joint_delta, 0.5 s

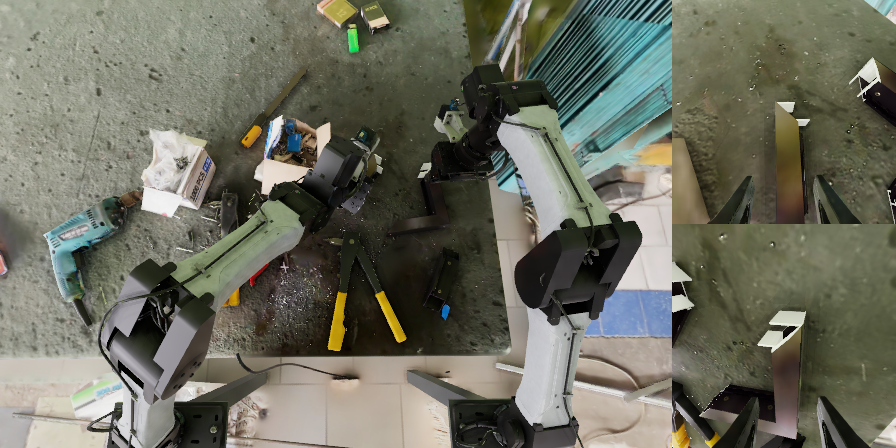R joints 7 141 131 -81 -12 -1, 466 -218 67, -4 20 -98, 14 -97 -21, 45. L joints -37 128 94 -13 -1 -1, 469 -43 69, 56 -41 -73, -59 -81 1, 45. Camera 157 3 751, 29 0 -96, -1 -100 0

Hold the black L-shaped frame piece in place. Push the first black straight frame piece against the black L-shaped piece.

L496508502502491495501
